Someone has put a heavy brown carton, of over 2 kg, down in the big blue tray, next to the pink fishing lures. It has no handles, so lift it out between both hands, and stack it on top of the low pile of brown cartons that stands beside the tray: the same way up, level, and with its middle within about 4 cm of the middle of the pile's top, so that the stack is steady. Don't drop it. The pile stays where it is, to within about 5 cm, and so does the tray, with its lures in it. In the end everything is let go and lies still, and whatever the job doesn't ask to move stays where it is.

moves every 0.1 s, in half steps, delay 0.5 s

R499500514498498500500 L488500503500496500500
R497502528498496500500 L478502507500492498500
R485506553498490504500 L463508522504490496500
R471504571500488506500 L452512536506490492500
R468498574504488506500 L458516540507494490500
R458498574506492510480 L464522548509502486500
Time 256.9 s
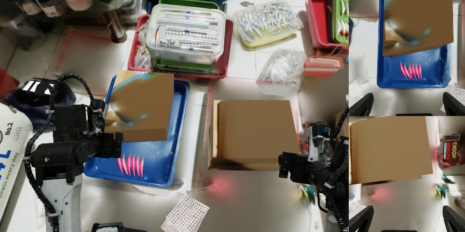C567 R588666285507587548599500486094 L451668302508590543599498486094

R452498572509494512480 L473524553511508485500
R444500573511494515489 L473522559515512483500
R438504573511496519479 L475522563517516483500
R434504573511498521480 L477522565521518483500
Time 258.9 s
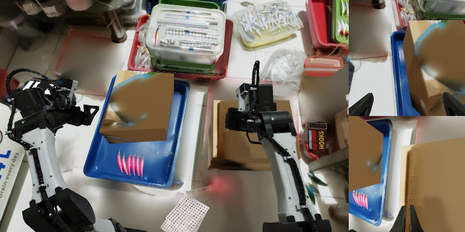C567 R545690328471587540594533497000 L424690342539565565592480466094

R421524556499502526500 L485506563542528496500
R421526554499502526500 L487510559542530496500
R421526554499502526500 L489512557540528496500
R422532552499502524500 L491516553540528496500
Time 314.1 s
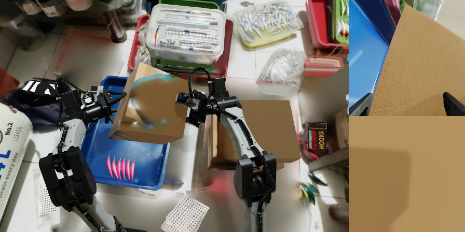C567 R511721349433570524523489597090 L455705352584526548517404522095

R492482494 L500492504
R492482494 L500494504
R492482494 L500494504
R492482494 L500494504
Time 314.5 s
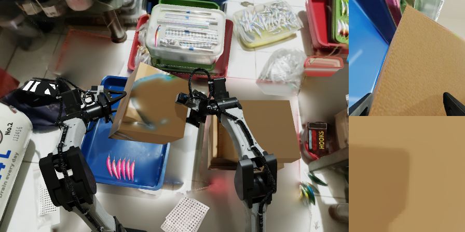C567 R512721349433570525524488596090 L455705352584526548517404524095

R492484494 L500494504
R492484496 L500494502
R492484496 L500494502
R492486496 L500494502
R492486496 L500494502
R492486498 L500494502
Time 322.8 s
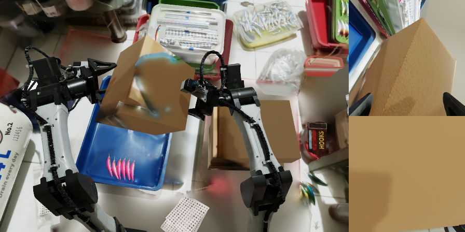C567 R513688344423559526524490596090 L457659351579534551515409537095

R528396467529494515500 L579552516455516476500
R517416471523492515500 L569556523459514480500
R529424471521494513500 L585548526467518482500
R539430470521496513500 L597538527475520483500
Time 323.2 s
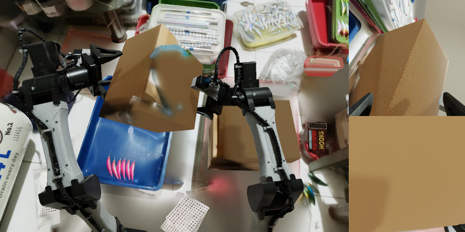C567 R521676342420552529526486596090 L467639346581533549516408534095

R529436473521496511500 L587536528481520485500
R537442470519498511500 L598534529483522485500
R540448468517498511500 L604534533485522485500
R529456473515496511500 L592536536485520487500
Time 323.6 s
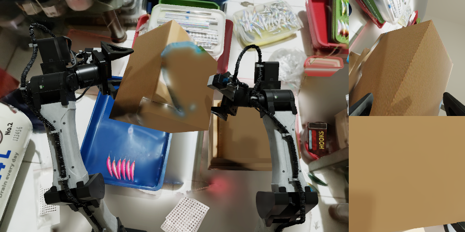C567 R530670338420551533530485594090 L474639345583533544514410542095

R535464472513498511500 L602540539487520487500
R541472472511500513500 L608542541489520489500
R529474475511498513500 L598542539489518489500
R537478472509498514500 L604548543491518488500
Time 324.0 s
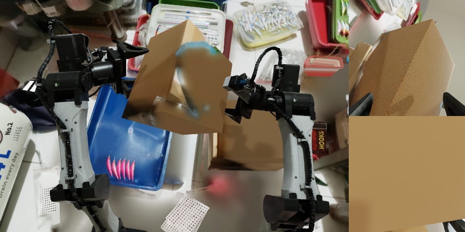C567 R541667335422550538535484592090 L485638345586533539515411542095

R539482474507500514500 L610552547493518488500
R529482475507498514500 L602554547494516490500
R535490470505500516500 L609562549494516492500
R537494470503502516500 L615570550494516492500
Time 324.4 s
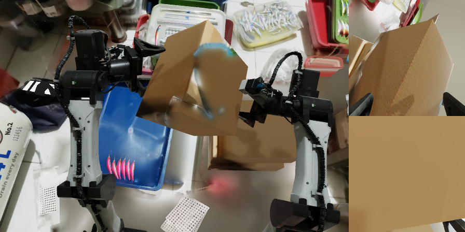C567 R552666332425550543540484590090 L497637345589531534516410541095

R527490471503500518500 L605570551494514494500
R531494470503500518500 L611574551496514494500
R531498470505500520500 L615578550498514494500
R513494473505498520500 L596570547500510496500
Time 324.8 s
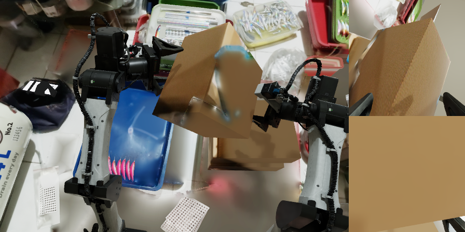C567 R563668331428551547545483588090 L507637345591529529516410540095

R505500476505498520500 L590576548502510496500
R499500480507498520500 L584580548502508496500
R493502482509496520500 L576586548502506496500
R491498486511496519500 L570592547504504496500
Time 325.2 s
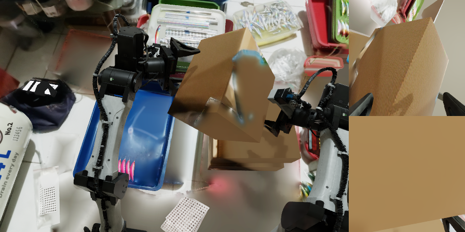C567 R573672328431552550550484585090 L519641346593528523517410541095

R481488489513494517500 L560584545504502496500
R472476491515492517500 L550566540508502496500
R473478489511492513500 L536546540510498498500
R481486489506496510500 L528542547512494499500
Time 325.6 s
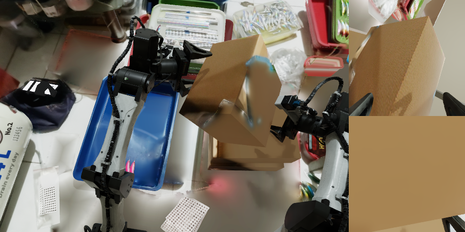C567 R579679326432553550553488584090 L526645346594528519518411541095

R501508480494500504500 L513564557506488502500
R519528473488504499500 L500586572502484506500
R530542468482506497500 L490596579500480508500
R548560456472510493500 L476606585500478508500
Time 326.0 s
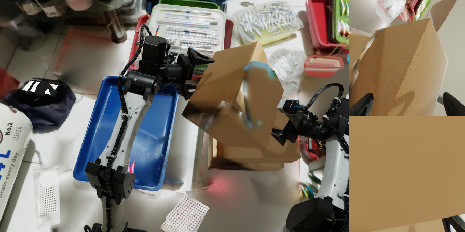C567 R581684326433553552555488583090 L528654348594530517519413545095

R565576445462514492500 L463618594498476508500
R559576447460514494500 L462606592502476508500
R561584445456516492500 L457606594503472512500
R558592451456514492500 L458604592503470516500
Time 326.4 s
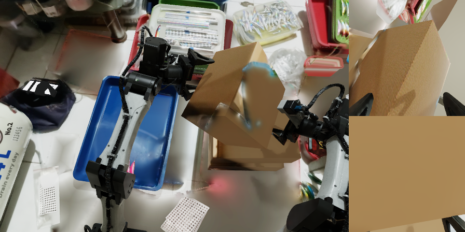C567 R582684326434553553554485583090 L528657349594530517519414547095

R552596453456514492500 L458602592501468516500
R550596457458512492500 L457604594501468518500
R550598457458512492500 L457604594501466518500
R550596457458512492500 L457604594501466518500
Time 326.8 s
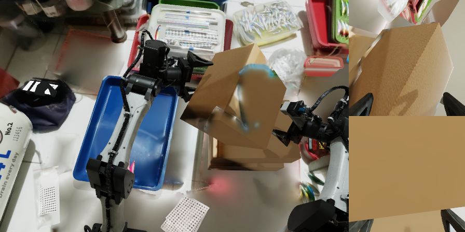C567 R585682324434552554554483582090 L528660349595527514517414548095

R550598457456514492500 L457604594501466518500
R552598457455512490500 L454610590499470516500
R548600458457508488500 L458608580497474512500
R538570462467506484500 L465596572498480508500
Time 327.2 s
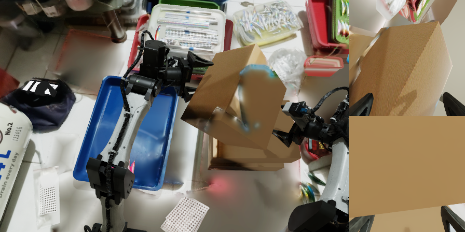C567 R585682324434552554554483582090 L528659349596526513517414547095

R532540466477506481500 L473578563502484504500
R528510459483512477500 L485560553504488504500
R524484449487516473500 L492552546504488504500
R521464441491520470500 L494548544504488504500
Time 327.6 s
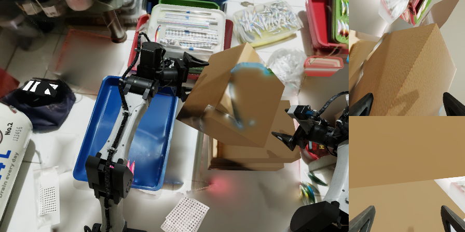C567 R589684320435554554558489581090 L524666353595527516515415550095

R519458437489528471500 L494548546502486506500
R519468437483536475500 L494548546500484508500
R523482441477540479500 L494546546500482510500
R529484444479546479500 L494546546498482510500
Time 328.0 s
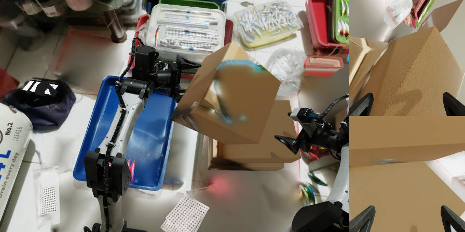C567 R591682317438556555559488580090 L521670355596524516514414550095

R533484444479550481500 L494548546498482510500
R536494454479548483500 L494546544498482510500
R538486456483552483500 L496538538498484510500
R540486454487556485500 L501524526500486508500
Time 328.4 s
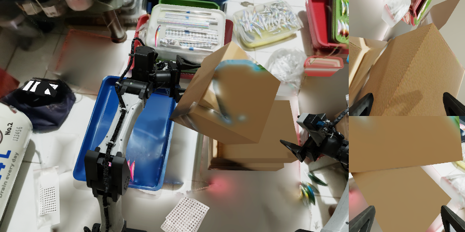C567 R588667308447556564566479573090 L521670355596523515513414549095

R544496464487550485500 L505504512502492506500
R544486462491554486500 L510488498
R548480462493558486500 L511480489504504500500
R551490471493552488500 L513478485504506498500
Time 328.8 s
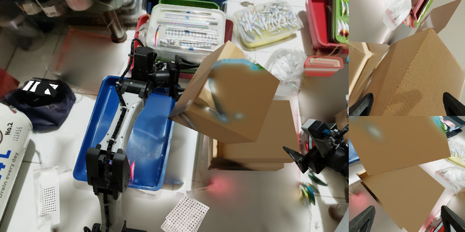C567 R586658299459558571575478562090 L519676359595524518512415550095

R550480467497554488500 L515472479504508496500
R553478469499554488500 L517468475504510494500
R557482473499554488500 L517466473504512494500
R555482477501550486500 L518464469502514494500
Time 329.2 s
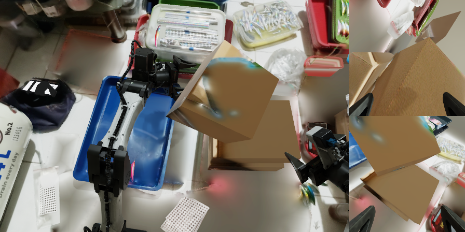C567 R584650291471556577584477549090 L518679362593528523513415552095

R559484483501544486500 L518462467502514492500
R562488489501542486500 L520460465502516492500
R564490493501538486500 L520458463502516492500
R560490495501536484500 L520458463502518492500
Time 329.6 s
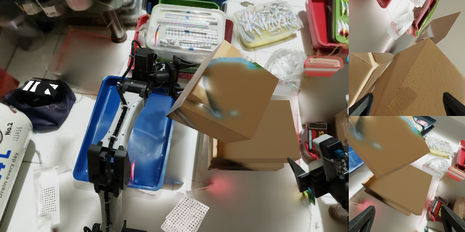C567 R583643285482552583590475535090 L518679362593528523513415552095

R560490497499534484500 L520456461502518492500
R558490499499532482500 L522456461502518492500
R560488501501532482500 L522454459502520490500
R560482499501532480500 L522454459502520490500
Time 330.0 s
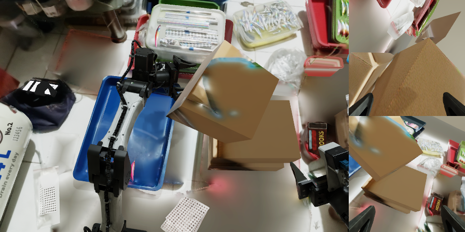C567 R582639281489549587593474527090 L518679362593528523513415552095

R558480499503530480500 L522452457502520490500
R558482501501530480500 L522452457502520490500
R558488503499528482500 L522452457502520490500
R558490503499528482500 L522452457502520490500
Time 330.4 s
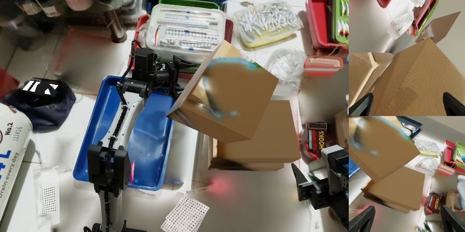C567 R582638280491548587594474524090 L518679361593528523513415551095

R558494505499528482500 L522452457502520490500
R558498505497528484500 L520456459500518490500
R558498505497528484500 L516464463500516492500
R554498503497526484500 L513476469498510496500
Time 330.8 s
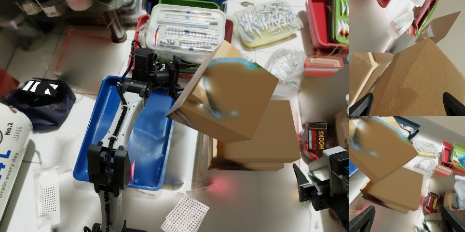C567 R582636279493546588593472522090 L518679361593528522513415551095

R548500504497524486500 L507482478498506498500
R540504502496520490500 L503486486
R532506500496516492500 L500490492
R522508499494512496500 L496494498
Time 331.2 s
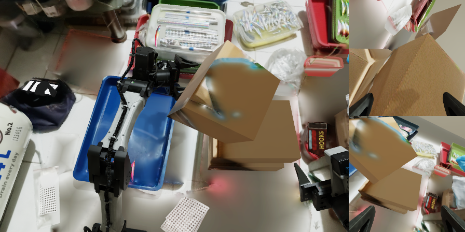C567 R583635279495546589593470520090 L520675359596524517513414549095

R516508499496508498500 L494500502
R508506500 L492502506
R502504500 L492504506
L492506506
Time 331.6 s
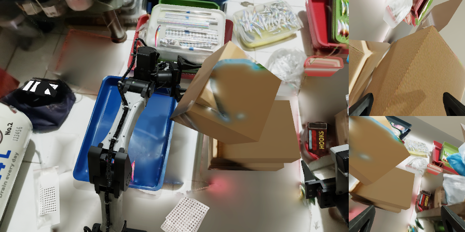C567 R588634280504545589593466513090 L522673356597523513513414549095

L492504506
L492504506
L492504506
L492504506
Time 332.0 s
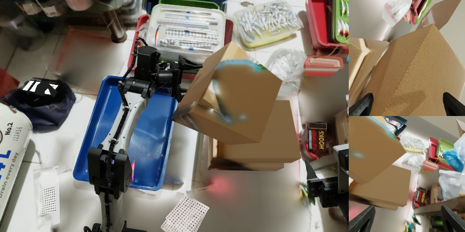C567 R590635280508547588593465510090 L522672355597522513514414549095

L494504506
L510514494496500502500
L527524479492504502500
L542530466494504502500
L558534455498506502500
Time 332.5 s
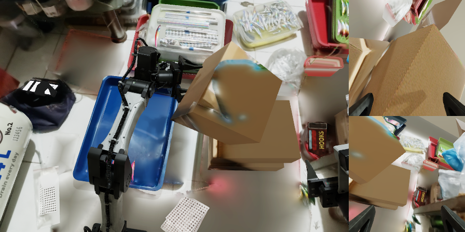C567 R590635279508547588593465510090 L522672355597523513514414549095

L570528457508502500500
L580520464518498497500
L587514468528492495500
L594518463532492492500
